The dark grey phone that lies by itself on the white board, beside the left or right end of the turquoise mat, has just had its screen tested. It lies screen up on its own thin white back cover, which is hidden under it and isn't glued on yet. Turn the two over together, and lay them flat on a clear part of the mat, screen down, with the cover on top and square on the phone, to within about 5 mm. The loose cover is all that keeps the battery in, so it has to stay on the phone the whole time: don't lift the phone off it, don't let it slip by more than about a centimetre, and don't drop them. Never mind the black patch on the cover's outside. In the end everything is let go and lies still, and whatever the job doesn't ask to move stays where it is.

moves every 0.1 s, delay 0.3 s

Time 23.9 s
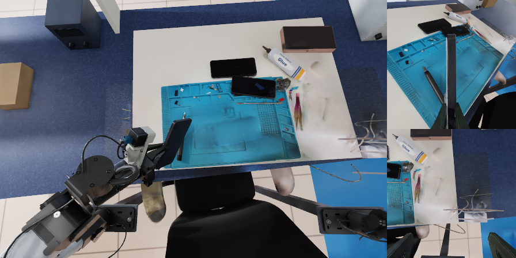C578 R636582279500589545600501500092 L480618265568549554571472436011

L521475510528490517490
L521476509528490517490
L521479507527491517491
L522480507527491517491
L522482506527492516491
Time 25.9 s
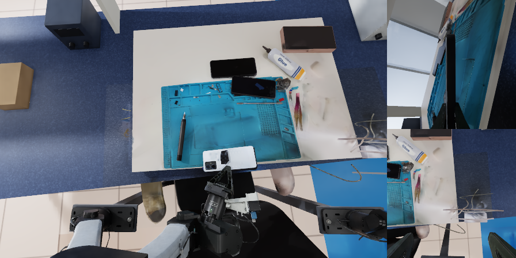C578 R636582279500589545600501500092 L526641250540524588524590465011

L497501502513493513491
L497499503512492510491
L497496503511492507491
L497499502510493508491
L495501502509493509491
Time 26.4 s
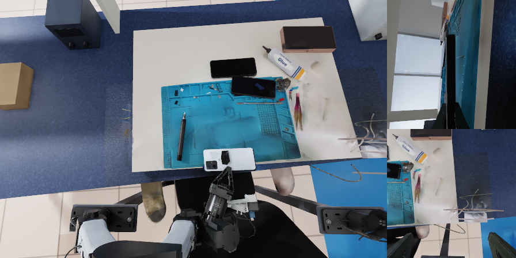C578 R636582279500589545600501500092 L527646250539516591509597479011

L496501502509493508491
L497500501508493507491
L497500501507493507491
L496497501505493504491
L496494502504493501491
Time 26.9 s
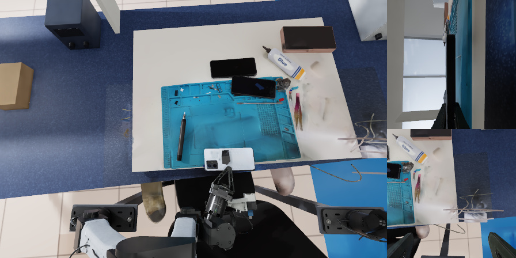C578 R636582279500589545600501500092 L527649251538511592502599487011

L496493502503493499491
L496493502503493499490
L496494502503492499490
L496494502502492499490
L496495501502493499491
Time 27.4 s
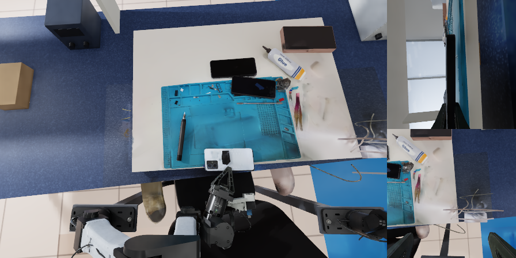C578 R636582279500589545600501500092 L528650251538510592497600491011

L495496501501495499491
L496498501501497500490
L498499501
hold
hold
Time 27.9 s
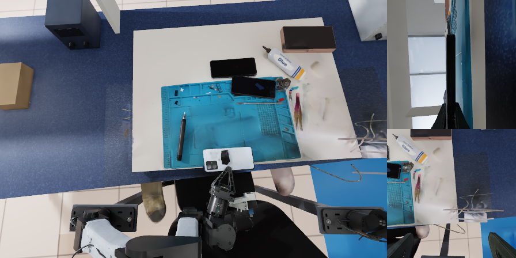C578 R636582279500589545600501500092 L527649251533507594498600493011

hold
hold
L502503499
L502506498
L502508497
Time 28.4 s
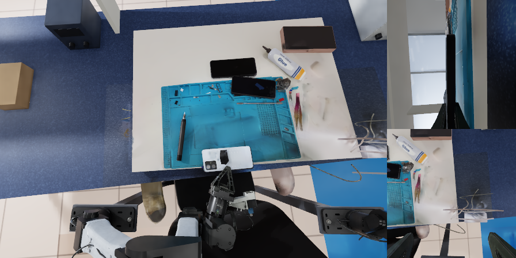C578 R636582279500589545600501500092 L526648251532507595498600493011

L501510497
L501509498
L500509500
L499509500
L499509500
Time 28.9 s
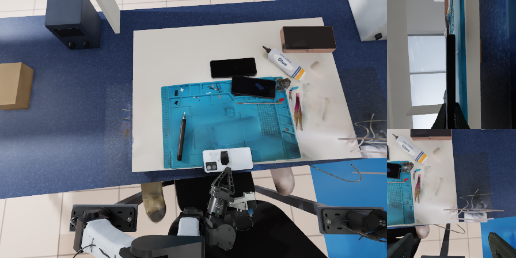C578 R636582279500589545600501500092 L527651250532507594498600493011

L499510500
L499512500
L498514500
L498515500499502503491
L500500500500500500491
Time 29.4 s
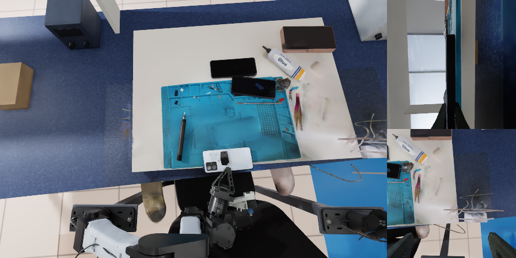C578 R636582279500589545600501500092 L527652250532506595500600494011

hold
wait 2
L500501500500500500529
L500501500500500500529
L500501500500500500519
L499502500
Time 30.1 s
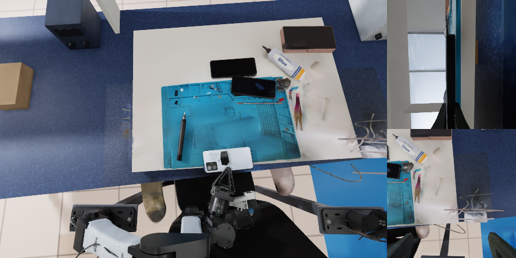C578 R636582279500589545600501500092 L528652250531505595501600494014

L499502500
hold
L502502494500502501500
L504502488500504501500
L505502483500505501500
L505502482500505501500
L503502489500503501500
L503499496497502503500
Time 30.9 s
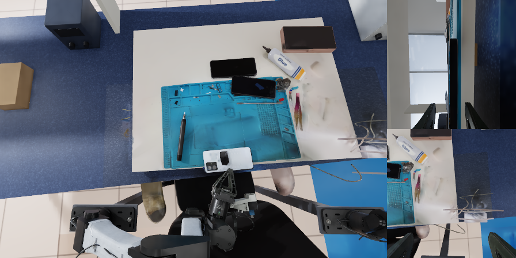C578 R636582279500589545600501500092 L529652248533505594501600494038

L503496501495501505500
L506485502492500500500
L511473503490500494500
L513473503489500491500
L514475503488500491500
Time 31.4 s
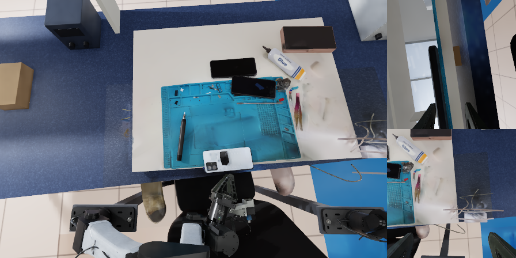C578 R636582279500589545600501500092 L529656244535511593486599493038

L511480503491500490500
L509483504493500488500
L506487505496499491500
L503489506497499494500
L503488506498499495500
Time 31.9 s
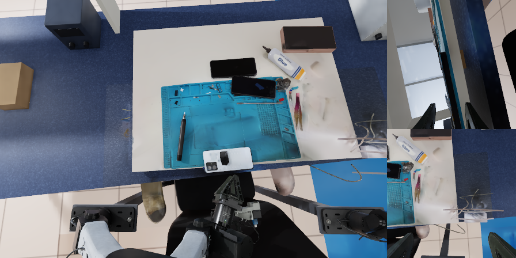C578 R636582279500589545600501500092 L531652243535521591482597484038

L503488506498499495500
L502489505498499496500
L502493503
L501497501
hold
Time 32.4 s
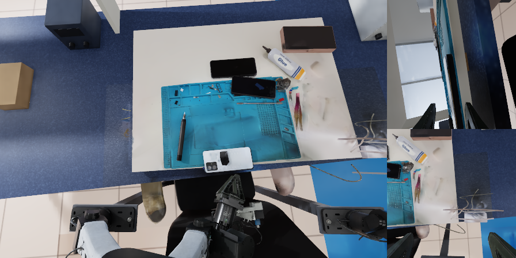C578 R636582279500589545600501500092 L532650244536522591487597481038

hold
hold
L498500506501498500500
L496499512501497500500
L494500517501495501500
L493500517501495501500
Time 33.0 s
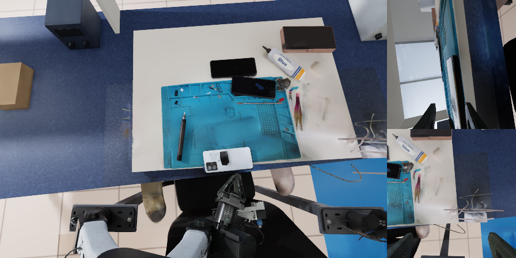C578 R636582279500589545600501500092 L533648244536522590490597480038

L493500516501495501500
L493500517501495501500
L492500517501495501500
L492500517501495501500
L492500517501495501500
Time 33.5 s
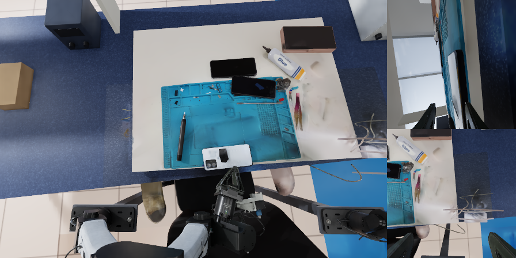C578 R636582279500589545600501500092 L531648250532522592491597479038

L491500517501495501500
L494500511501496501500
L496500506
L501500495501501501500
L505500487501503501500
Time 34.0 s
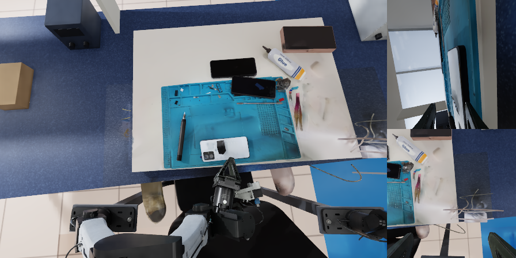C578 R636582279500589545600501500092 L528648258525522594493597479038

L505493481501503502500
L504484477
L505469476
L506458479501500495500
L504453484501499494540
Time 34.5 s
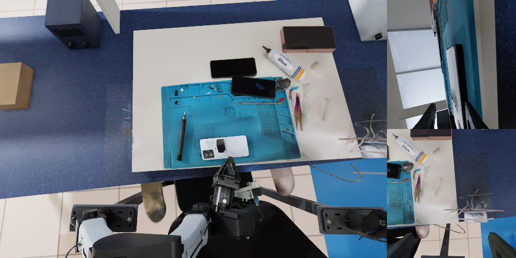C578 R636582279500589545600501500092 L528648257524524594489597479038

L503453487501499494540
L503469490502499495533
L503484492502500496516
L501497493502500499507
L500501493
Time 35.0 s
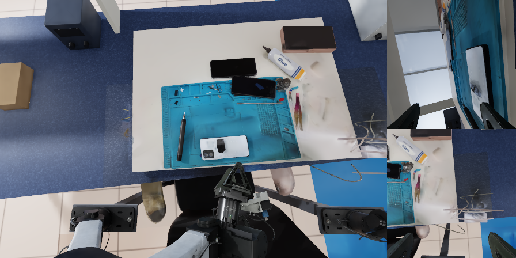C578 R636582279500589545600501500092 L529633251526524594489597478081

L500501493
L500501493
L499501495
L499502498
L499503500
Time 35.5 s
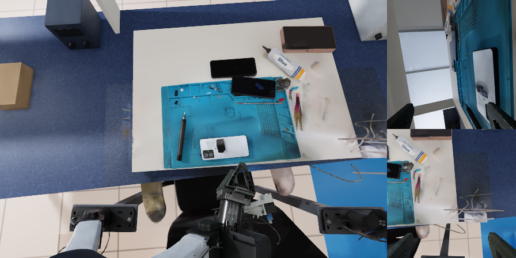C578 R636582279500589545600501500092 L530630250526523594492597479091

L499503500
L499504500
L499504500
L499504499
L499504500
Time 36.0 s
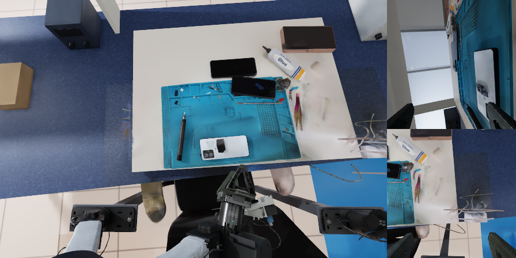C578 R636582279500589545600501500092 L530629250526522594493598480091

L499504500
L499504500
L499504500
L499504500
L499503500
L499503500
L499502500
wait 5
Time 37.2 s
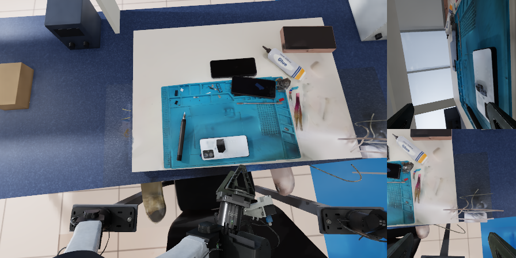C578 R636582279500589545600501500092 L529630249526522594492598480091

hold
hold
hold
hold
hold
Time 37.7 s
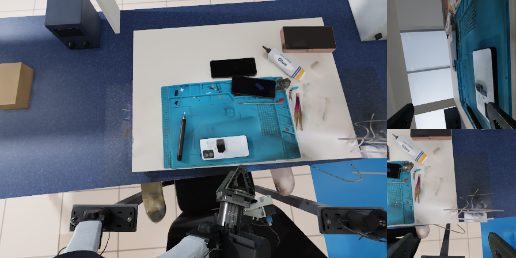C578 R636582279500589545600501500092 L529630249526522594492598480091

hold
hold
hold
hold
hold
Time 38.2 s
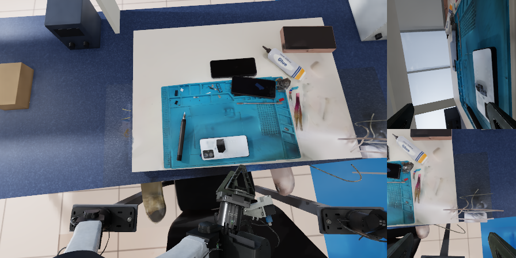C578 R636582279500589545600501500092 L529630249526522594492598480091

done
